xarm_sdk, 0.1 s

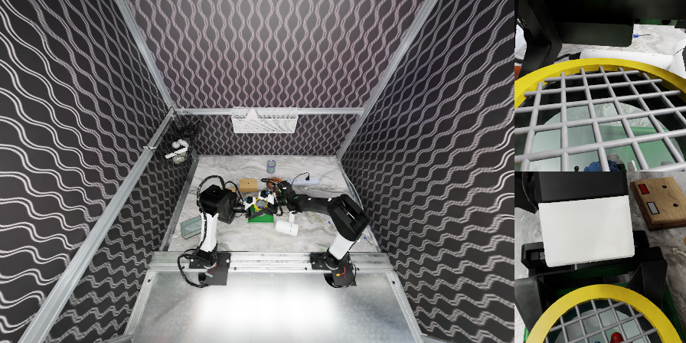R 270 43 90, 9 85 -52, 99 -11 -1, 79. L 269 49 45, 6 -99 -14, -100 -6 1, 70. Camera -126 58 887, 63 1 -78, 1 -100 -1
right.set_servo_cartesian([269.6, 43.0, 90.1, -179.2, -58.4, 83.3])
right.set_gripper_position(724)
left.set_servo_cartesian([269.3, 49.1, 44.8, 176.5, -82.2, -83.2])
left.set_gripper_position(636)

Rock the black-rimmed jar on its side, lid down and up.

right.set_servo_cartesian([275.2, 42.0, 89.6, -179.0, -57.1, 79.8])
right.set_gripper_position(850)
left.set_servo_cartesian([274.8, 49.2, 45.8, 179.9, -82.2, -85.4])
left.set_gripper_position(544)
